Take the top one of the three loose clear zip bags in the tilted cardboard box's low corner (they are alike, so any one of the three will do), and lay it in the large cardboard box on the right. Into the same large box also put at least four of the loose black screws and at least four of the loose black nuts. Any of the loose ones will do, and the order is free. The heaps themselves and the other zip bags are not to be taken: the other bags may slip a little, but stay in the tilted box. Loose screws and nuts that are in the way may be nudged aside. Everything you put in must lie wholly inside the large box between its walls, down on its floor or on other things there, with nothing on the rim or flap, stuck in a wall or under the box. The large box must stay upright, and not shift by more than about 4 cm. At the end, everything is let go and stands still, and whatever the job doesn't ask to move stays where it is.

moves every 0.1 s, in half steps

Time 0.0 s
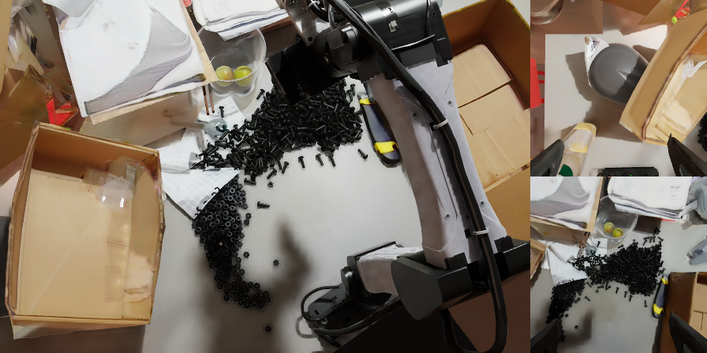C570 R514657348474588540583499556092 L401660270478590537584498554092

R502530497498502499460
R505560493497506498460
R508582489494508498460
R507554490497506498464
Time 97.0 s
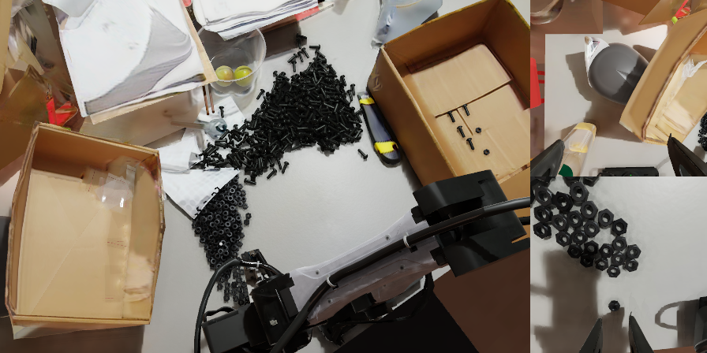C570 R503728267495600500594504533020 L401660270478590537584498554092

R495496504
R496496502
R497496501
R498496499
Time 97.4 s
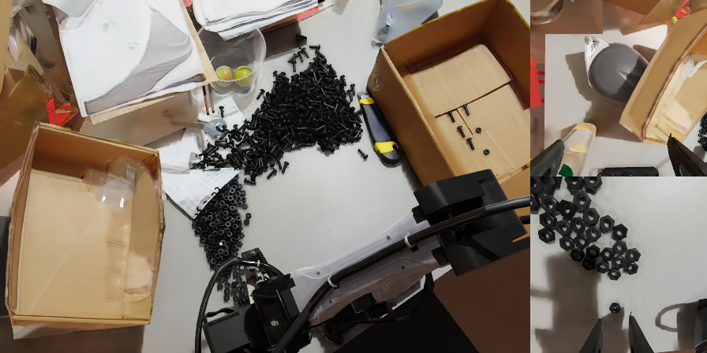C570 R502728267494600502594505533020 L401660270478590537584498554092

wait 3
R498506496499500497500
R498512496499500494500
R498516496500500493500
R496514495
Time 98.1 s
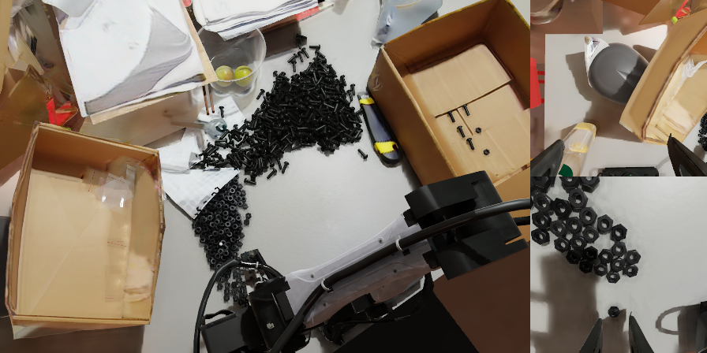C570 R502730267496600503594502533020 L401660270478590537584498554092

R496514495498500496500
R496516495499500494500
R499520494500500493500
R501514496499500494500
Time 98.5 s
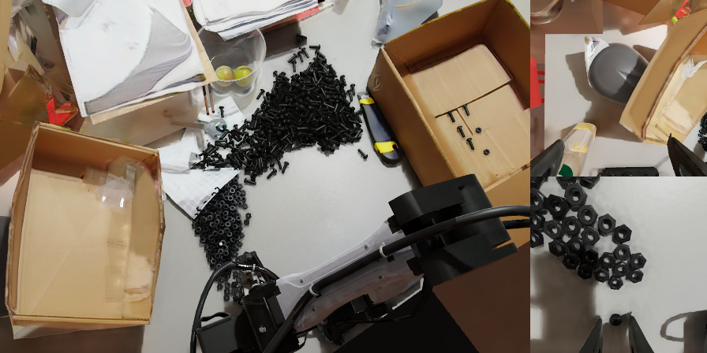C570 R502732267499600503594500533020 L401660270478590537584498554092

R501508496
R501504496
R501504496
R501504496
R501504496
R501504496
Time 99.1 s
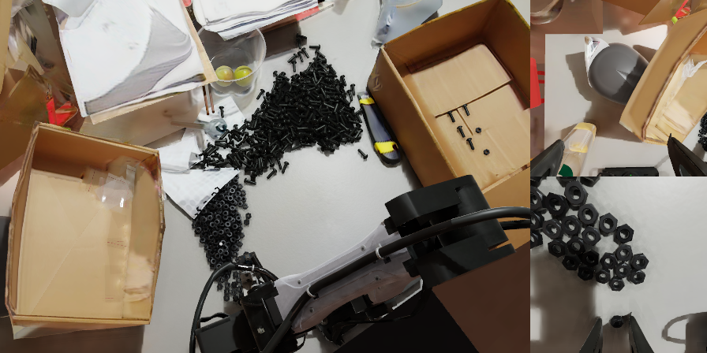C570 R502732267499600503594500533020 L401660270478590537584498554092

R502504497
hold
hold
hold
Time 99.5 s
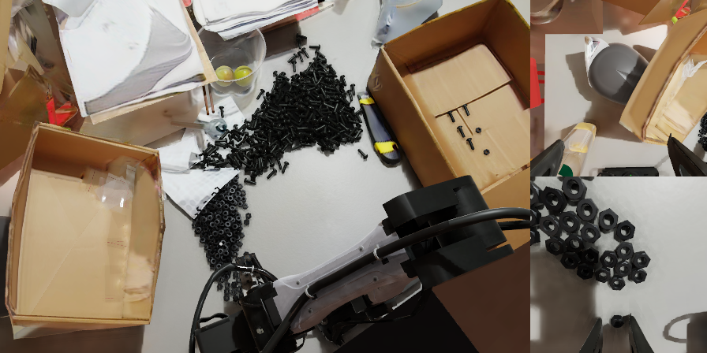C570 R502732266499600502594500533020 L401660270478590537584498554092

hold
R502500501500500500495
R501500503500500500495
R501500503500500500492
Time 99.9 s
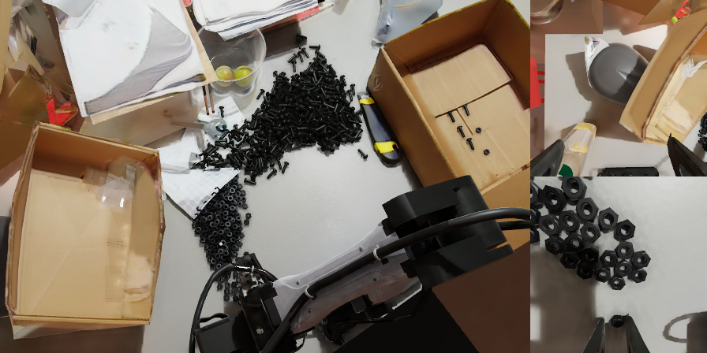C570 R502732266499600502594500533015 L401660270478590537584498554092

R502500501500500500493
R500500500500498500494
R502500501500500500495
R502500501500500500495
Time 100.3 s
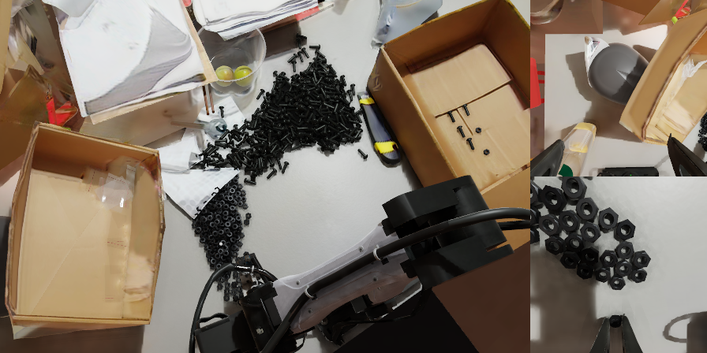C570 R502732266499600502594500533009 L401660270478590537584498554092

R500500500500500500495
R500500500500498500495
R500500500500500500506
hold
hold
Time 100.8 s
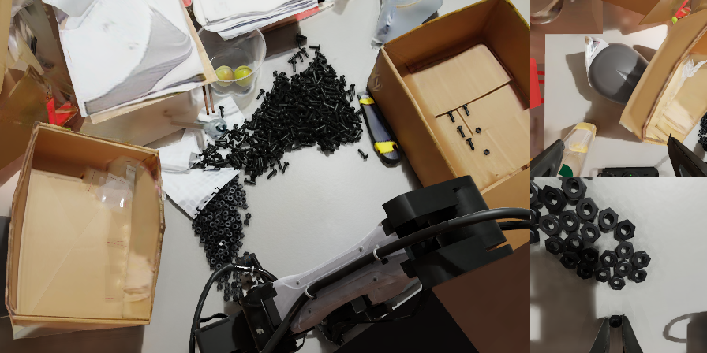C570 R502732266499600502594500533009 L401660270478590537584498554092

hold
R496494499498500503500
R491486496497500508500
R488444514497498508500
R486406531498498506500
R472386558497498508500
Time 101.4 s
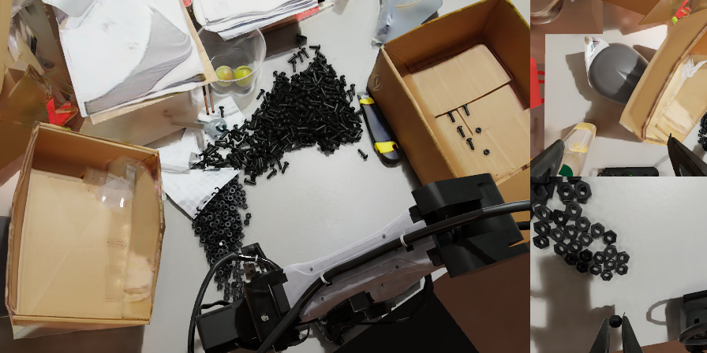C570 R503724270500600502595500531009 L401660270478590537584498554092

R459388576496496512500
R473414581499492509500
R482432575500486507500
R489442572501484506500
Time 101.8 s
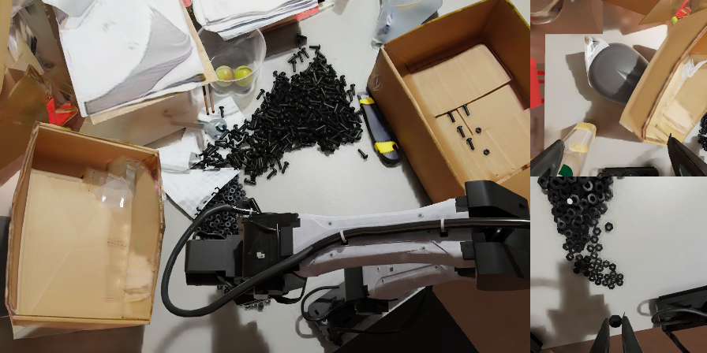C570 R500711284498600501596502528009 L401660270478590537584498554092

R489456551501486506500
R495460553503486507500
R504460564501490506500
R507454578503492507500
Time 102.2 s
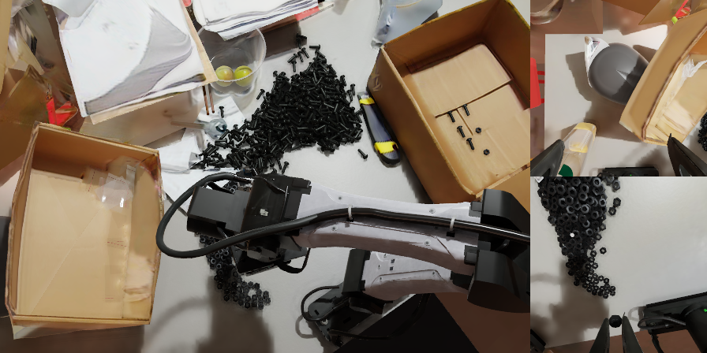C570 R501706294497600501596503528009 L401660270478590537584498554092

R501460554503488507500
R507464553504486505500
R515464562502488504500
R521462578504492505500
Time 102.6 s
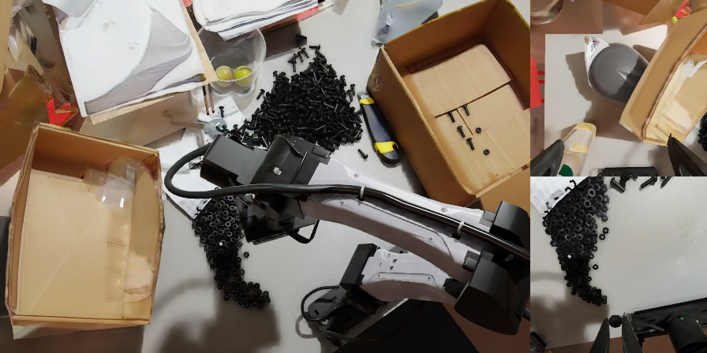C570 R504702304495600502596504529009 L401660270478590537584498554092

R512470557504488505500
R518472554503486502500
R527472560504488501500
R534468574504492501500
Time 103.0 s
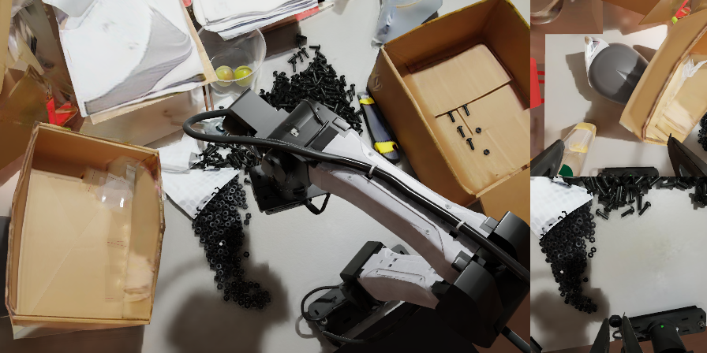C570 R508699314495600504596504529009 L401660270478590537584498554092

R523474555503490502500
R527476553504488501500
R536476557504490501500
R545472568504492501500
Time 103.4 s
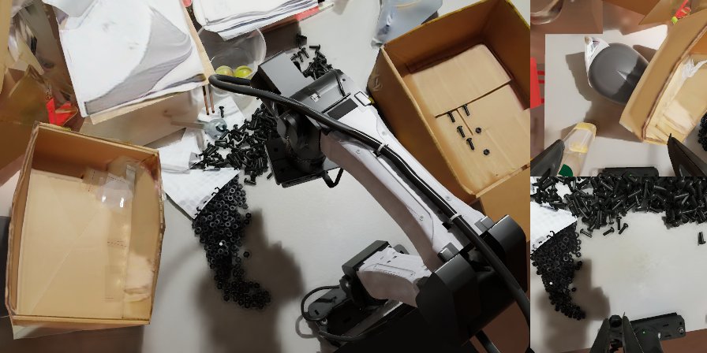C570 R514696324495600506596503529009 L401660270478590537584498554092

R532476552504490501500
R535478548504488501500
R546478554504490501500
R557478562503492499500
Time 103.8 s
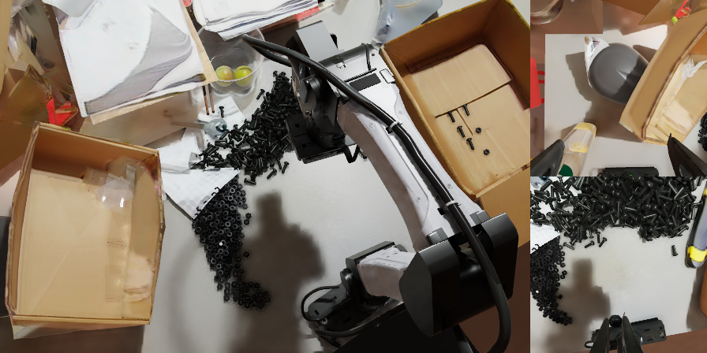C570 R522694332496600507595502530009 L401660270478590537584498554092

R540482545503492499500
R542482541503490499500
R553482547503492499500
R566482556503494499500
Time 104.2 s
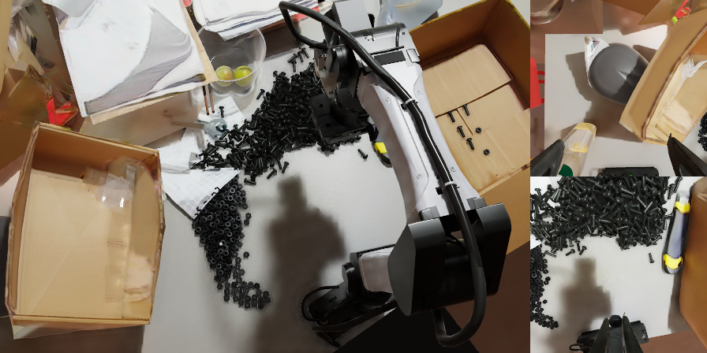C570 R531693339497600507595501530009 L401660270478590537584498554092

R546486539503492499500
R548486536503490499500
R557484540504492501500
R572486547503494499500
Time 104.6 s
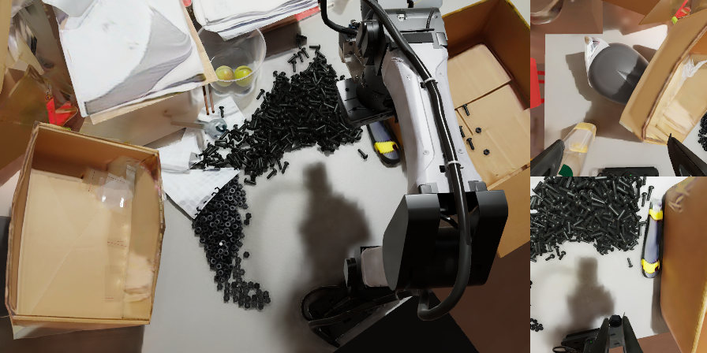C570 R541693345498600508595499530009 L401660270478590537584498554092

R551488535502492501500
R552490531502492501500
R563490532504492501500
R578492535503494499500
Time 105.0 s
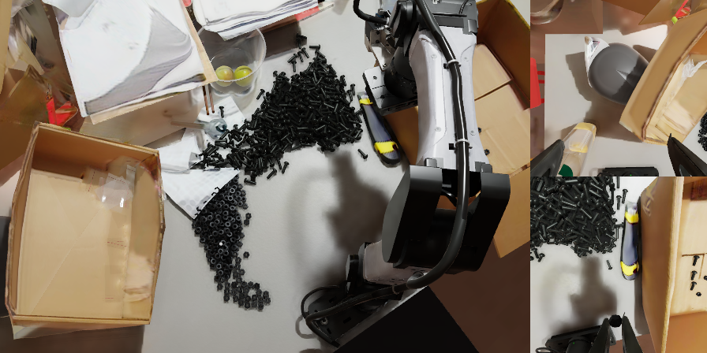C570 R551693350499600507595499531009 L401660270478590537584498554092

R555492529503494499500
R557494527504492501500
R568496525504494501500
R583498528504496501500
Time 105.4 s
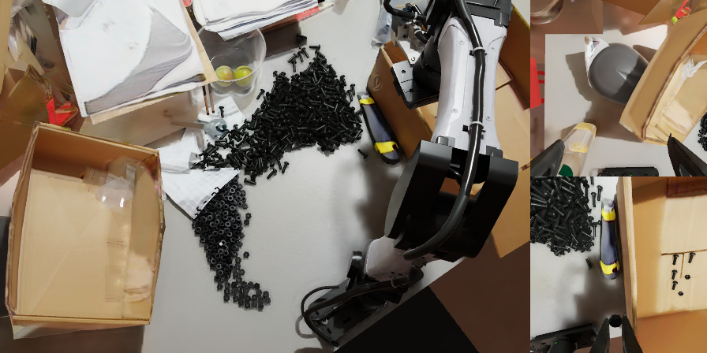C570 R562693352499600506595499531009 L401660270478590537584498554092

R561498525504494501500
R560500522504492501500
R568502521504492501500
R586506521504496501500
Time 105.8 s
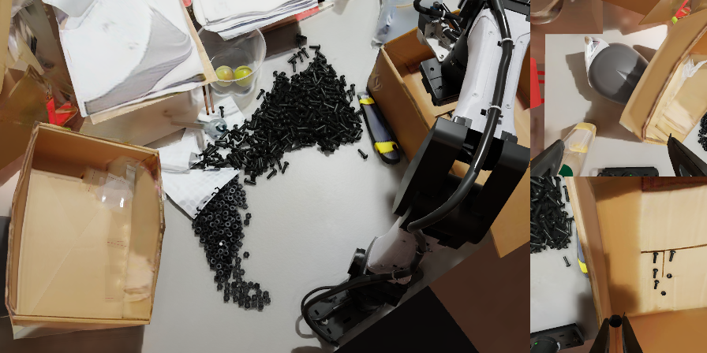C570 R573695354499600506595499531009 L401660270478590537584498554092

R562504516504494501500
R561508513504494501500
R568510511504494501500
R585518508
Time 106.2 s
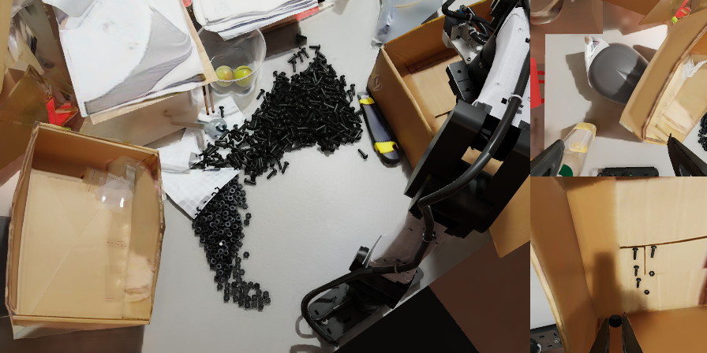C570 R584698354500600505595499532009 L401660270478590537584498554092

R561512506
R558518504503494502500
R564524503503494502500
R579536499
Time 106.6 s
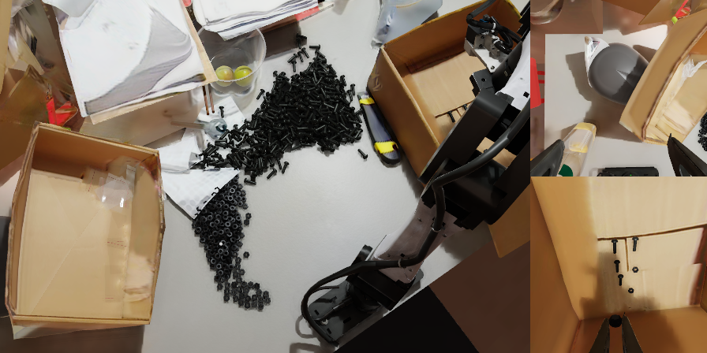C570 R594703353499600505595500532009 L401660270478590537584498554092

R559526499
R549532500503496502500
R548542501504496501500
R552556495
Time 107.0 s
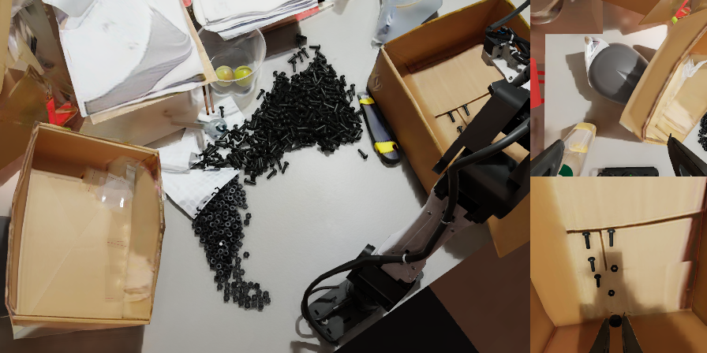C570 R604709352500600506595498532009 L401660270478590537584498554092

R535552488499498504500
R518552488498496506500
R510548492501496506500
R507548493500498507500
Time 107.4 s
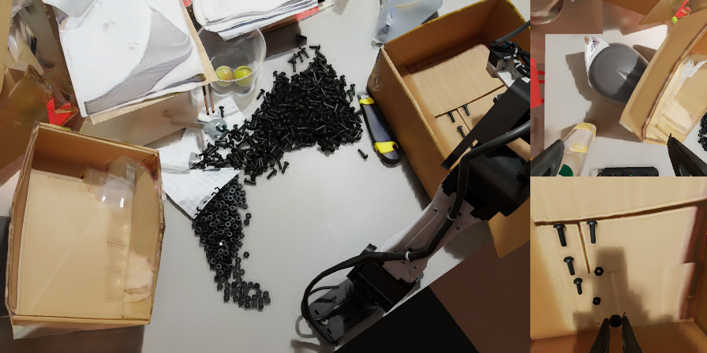C570 R608716351500600506594498534009 L401660270478590537584498554092

R506546492497500508500
R505540493498500506500
R503532495
R505528493
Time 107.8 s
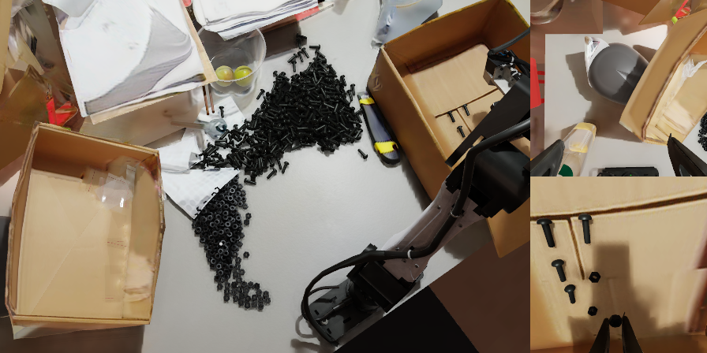C570 R608721351499600505594499534009 L401660270478590537584498554092

R506528495
R505530493
R502530494
R502524494
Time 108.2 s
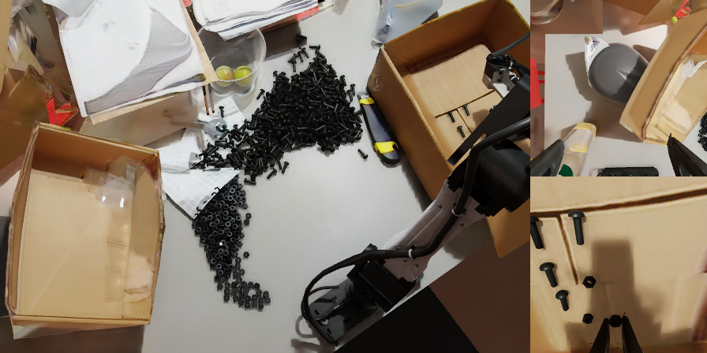C570 R609724351499600505594499534009 L401660270478590537584498554092

R501518496
R502512497
R502512497
R502512497
R501512496
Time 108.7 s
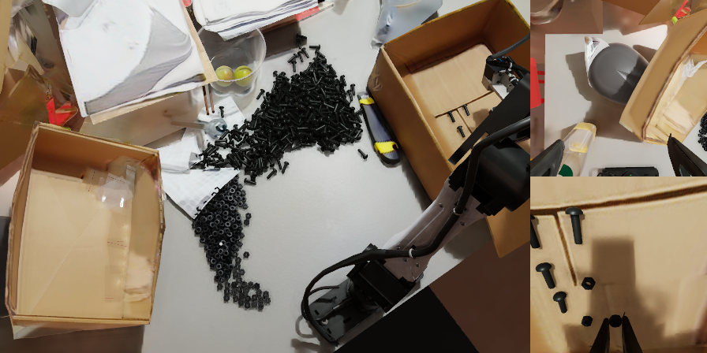C570 R609725350499600505594500534009 L401660270478590537584498554092

R501508498
hold
hold
hold
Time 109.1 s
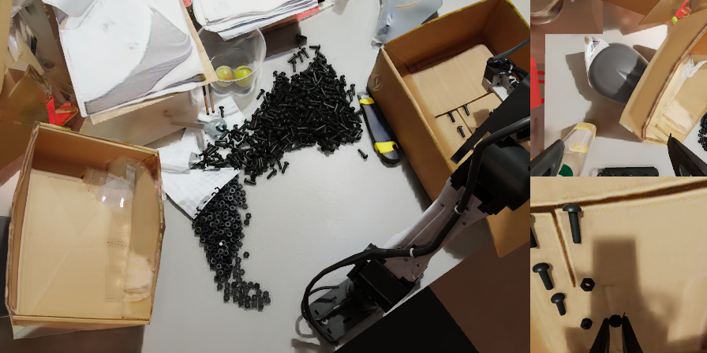C570 R609726350497600505594501534009 L401660270478590537584498554092

hold
hold
R502500501500500500514
R502500501500500500511
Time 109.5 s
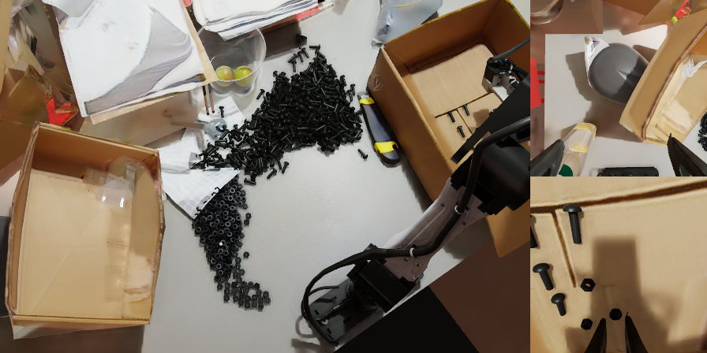C570 R609726350497600505594501534017 L401660270478590537584498554092

R502498501501500498506
hold
hold
hold
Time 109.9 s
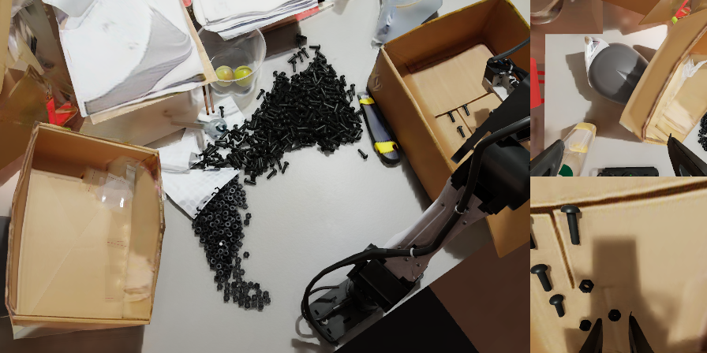C570 R609726350497600505594501534021 L401660270478590537584498554092

R492450502
R483404503
R467368516505490496500
R454350531512480489500
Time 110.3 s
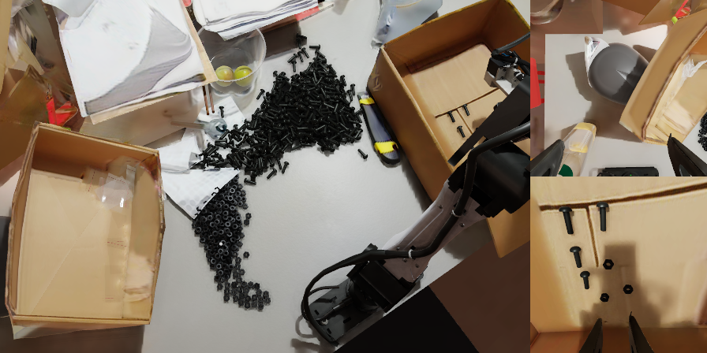C570 R605715348494600502593505535021 L401660270478590537584498554092

R420364537515470489500
R396388535514462490500
R394418523512466494500
R402440515509470494500
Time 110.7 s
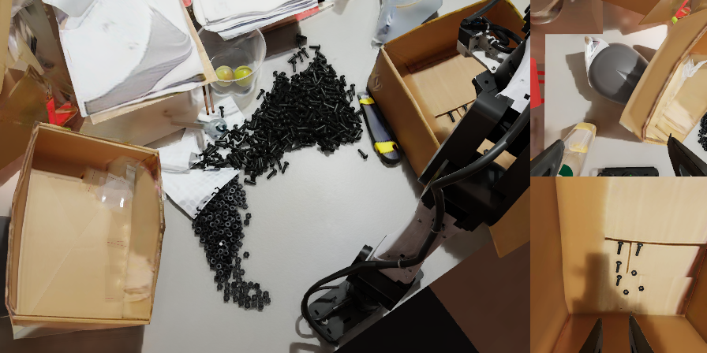C570 R591698354498600508586498551021 L401660270478590537584498554092

R406458503505474496500
R427476496501482498500
R426482490500482500500
R420484486500482500500
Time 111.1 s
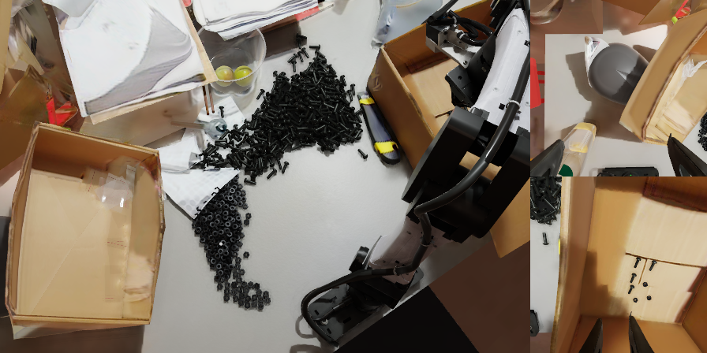C570 R579695355498600509579496561021 L401660270478590537584498554092

R404480484502478501500
R426480487503484499500
R428486481502486501500
R419492476499484502500
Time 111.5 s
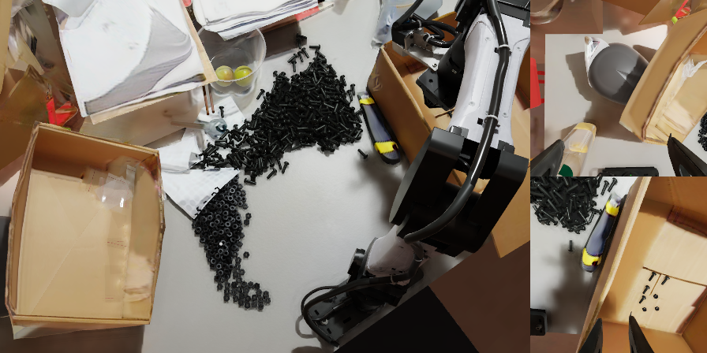C570 R567693353497599510571496570021 L401660270478590537584498554092

R406494474499480502500
R427490479500486500500
R431494474500488500500
R425500467499486502500
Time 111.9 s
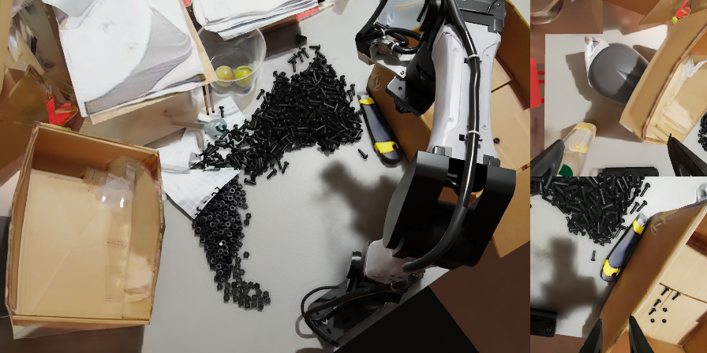C570 R555693351495599509563496578021 L401660270478590537584498554092

R413502461497482501500
R434498469499488502500
R436502465499490502500
R432506458497488501500
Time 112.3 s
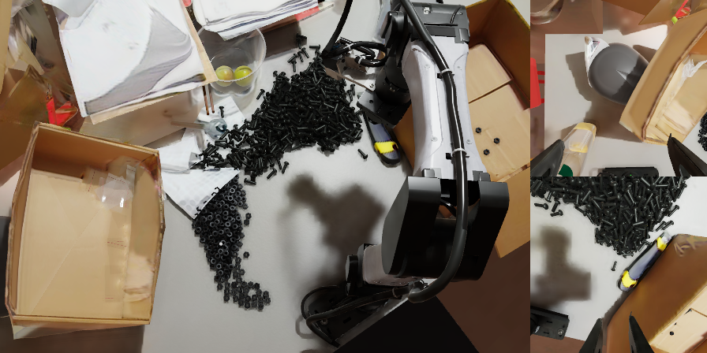C570 R544694346494600507554497584021 L401660270478590537584498554092

R418508453497482501500
R441504466500488500500
R445508464500490500500
R439512458500488500500
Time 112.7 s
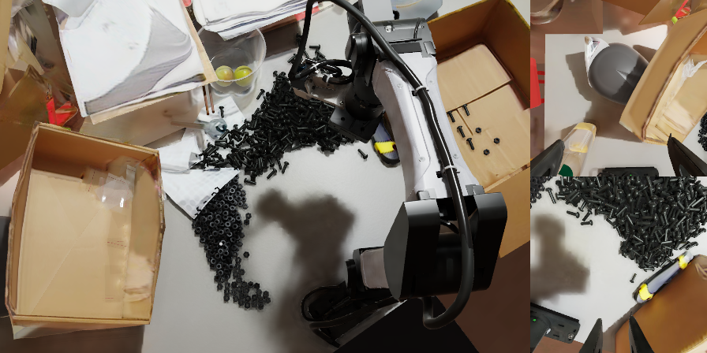C570 R533696340493600505545499589021 L401660270478590537584498554092

R428514450500484500500
R446508462503490499500
R450512460501490498500
R447518453501488498500
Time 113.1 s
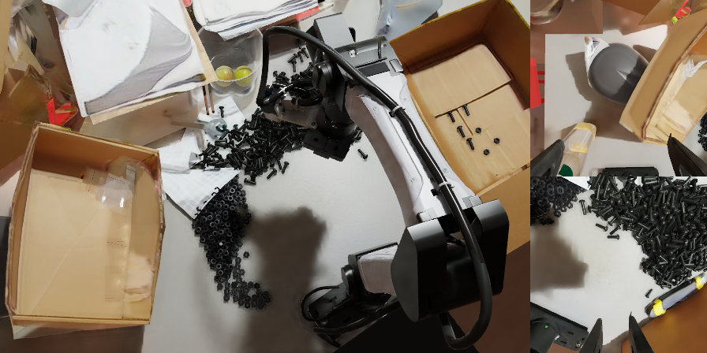C570 R522698334492600504535499594021 L401660270478590537584498554092

R440522443501484498500
R458514459501490498500
R461516458501492498500
R455522452501490498500
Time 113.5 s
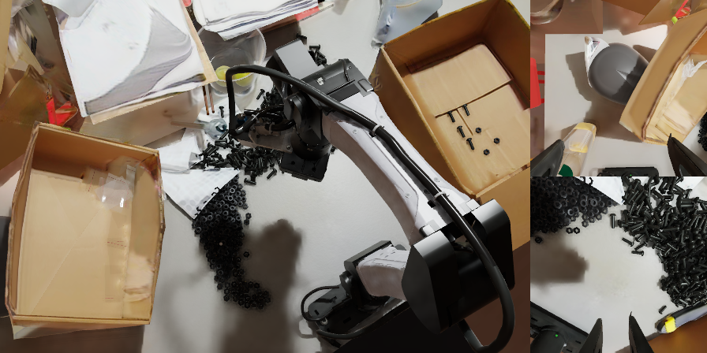C570 R513702326491600502525500597021 L401660270478590537584498554092

R449528440502484497500
R466520454502492497500
R470524455502492497500
R467530450504492498500
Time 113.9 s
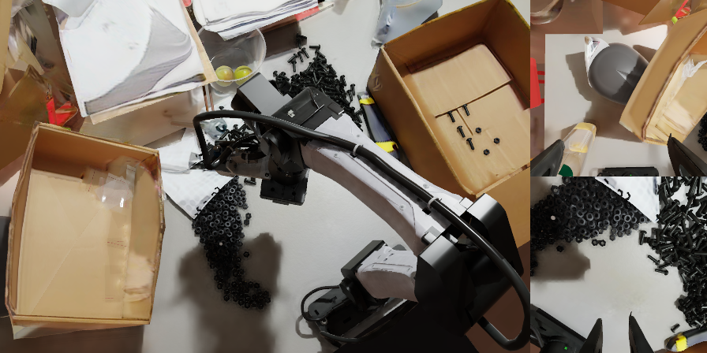C570 R506707318491600501514500599021 L401660270478590537584498554092

R460536438504486498500
R474526453502494497500
R479530456
R474538453504506498500
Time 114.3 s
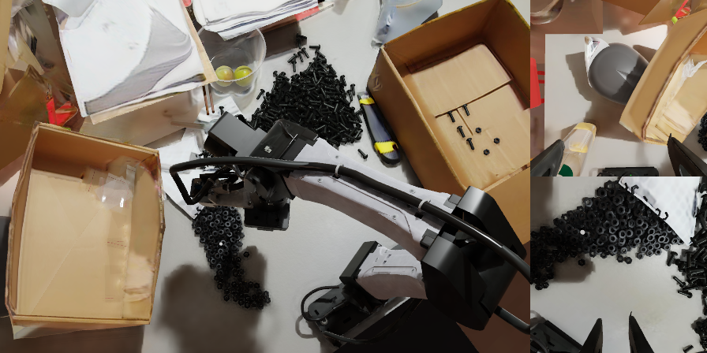C570 R499712310490600500507500600021 L401660270478590537584498554092

R474546446502506497500
R484538457502508497500
R493538468502510494500
R497540476503510495500
